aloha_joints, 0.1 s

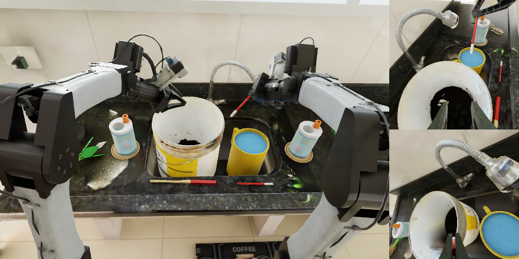R joints -6 93 74 -22 -24 20, 463 -211 268, 73 33 -60, -3 -86 -51, 5. L joints -12 107 86 -27 47 41, 439 8 259, 30 -81 -51, -95 -32 -4, 30. Camera -120 6 702, 70 -6 -71, -4 -100 4
[-0.213, 1.874, 1.506, -0.463, 0.813, 0.720, 0.33, -0.105, 1.632, 1.289, -0.376, -0.414, 0.353, 0.06]

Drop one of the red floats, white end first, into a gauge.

[-0.213, 1.874, 1.506, -0.463, 0.813, 0.720, 0.33, -0.184, 1.610, 1.294, -0.406, -0.351, 0.248, 0.00]
